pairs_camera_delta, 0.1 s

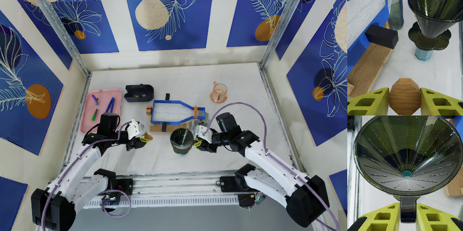R 103 123 853, -75 21 63, 17 -86 49, 13. L -123 100 859, 83 6 55, 27 82 -51, 28. Camera 935, -5 -52 -86

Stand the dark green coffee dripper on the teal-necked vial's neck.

R: position x=+0 y=+0 z=+0 rotation rx=+0.2 ry=-0.1 rz=-0.1 grip=-13 | L: position x=+0 y=+0 z=+0 rotation rx=+0.1 ry=+0.1 rz=+0.0 grip=-11
